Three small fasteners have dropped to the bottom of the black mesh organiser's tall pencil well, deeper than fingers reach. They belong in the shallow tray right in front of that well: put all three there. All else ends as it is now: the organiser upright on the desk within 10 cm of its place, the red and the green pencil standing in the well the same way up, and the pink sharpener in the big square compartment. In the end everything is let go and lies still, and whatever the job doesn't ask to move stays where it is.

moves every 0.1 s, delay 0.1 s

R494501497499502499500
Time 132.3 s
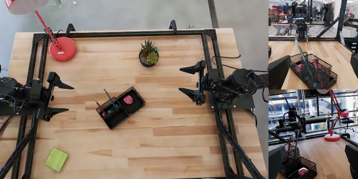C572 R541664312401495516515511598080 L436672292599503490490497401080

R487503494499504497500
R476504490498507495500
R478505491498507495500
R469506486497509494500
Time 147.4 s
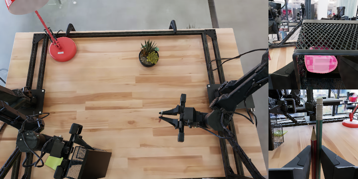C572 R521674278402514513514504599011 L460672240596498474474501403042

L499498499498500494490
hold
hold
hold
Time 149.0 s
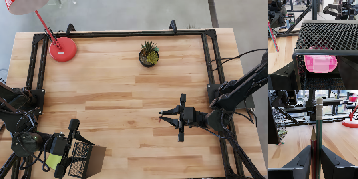C572 R521674278402514513514504599011 L462667245595524481480499402042

L511508521504493520490
L511506522503492519490
L511508524502491519490
L512507524501491519490
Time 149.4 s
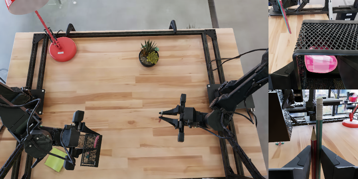C572 R521674278402514513514504599011 L466669254587549492491499400042

L513507526500491519490
L514507528500490519490
L515507529499489519490
L515507530499488518490
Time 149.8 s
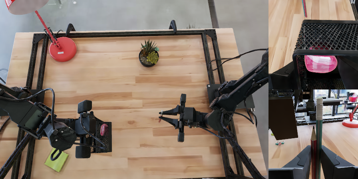C572 R521674278402514513514504599011 L471672264571570502506497400042

L515507531498488517490
L516509533498488517490
L517511535497487517490
L519512537496486516490
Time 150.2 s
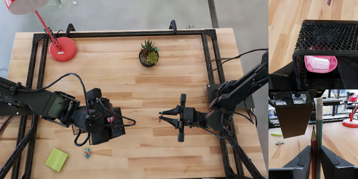C572 R521674278402514513514504599011 L477674277552585510524497403042

L519515537496486515490
L519516538495485515490
L517520535494486516490
L516522531493488516490
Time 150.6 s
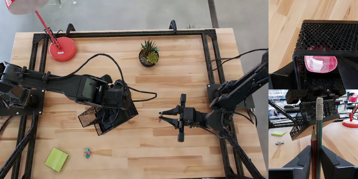C572 R521674278402514513514504599011 L484680293530594513544498410042

L512528525492490516490
L510530521491492516490
L506528514493494512490
L503523509494496509490
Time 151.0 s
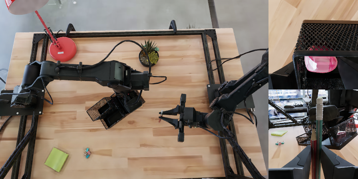C572 R521674278402514513514504599011 L489691303509600504556498417042

L502521504496498506490
L501520503497499506490
L499520502497499505490
L499520501497499504490
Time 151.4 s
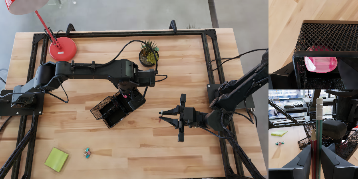C572 R521674278402514513514504599011 L490699305501600499559499420042

L498520500497500504490
L499520500498500504490
L499521500498500504490
L499521501498500504490
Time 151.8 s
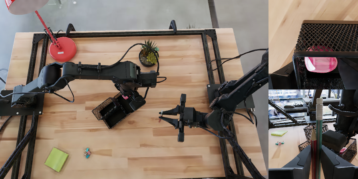C572 R521674278402514513514504599011 L490706305496600495560498420042

L499520500498500504490
L499521500498500504490
L499518500498500503490
L499514500498500503490
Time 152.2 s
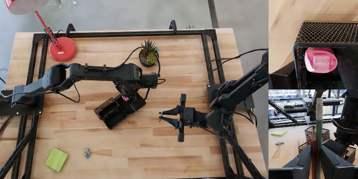C572 R521674278402514513514504599011 L490713305492599492560498420042

L499509500
L499504500
hold
L498502500
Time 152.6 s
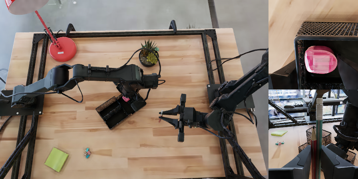C572 R521674278402514513514504599011 L490716305491599490560498420042

hold
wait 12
L500500500500500500518
L500500500500500500518
L500493499500500498516
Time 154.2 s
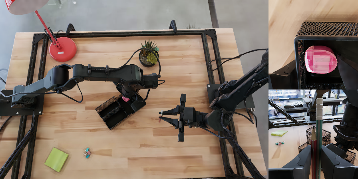C572 R521674278402514513514504599011 L490716305491599490560498420050

L501485500500500497500
L499468499500500494500
L499454499500501491500
L492445489501508489500
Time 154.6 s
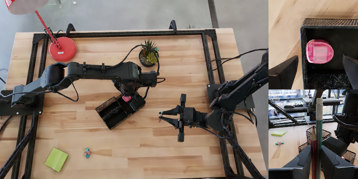C572 R521674278402514513514504599011 L490708305496600491560495420059

L485443480501515489500
L479446471502521490500
L477449467502524490500
L472464462503528493500
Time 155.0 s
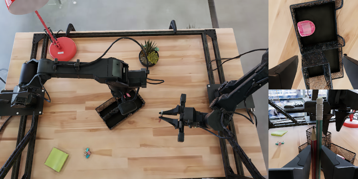C572 R521674278402514513514504599011 L484686296508599492540489409059

L469478457503531495500
L465502453504534498489
L464516451505535500489
L464526451506536502486
